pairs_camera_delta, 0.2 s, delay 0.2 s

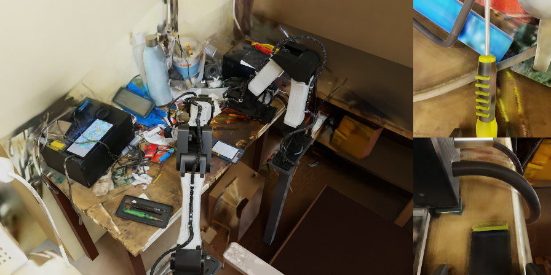R 253 -109 1493, 51 0 86, 76 47 -45, 63. L -61 57 1341, -26 65 71, 10 -72 69, 35. Camera 1040, 0 -68 -74

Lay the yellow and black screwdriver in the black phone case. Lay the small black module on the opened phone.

R: position x=-1 y=+1 z=+2 rotation rx=+0.3 ry=-0.3 rz=+0.6 grip=-63 | L: position x=-1 y=-3 z=+0 rotation rx=+0.5 ry=-0.1 rz=-0.2 grip=-35
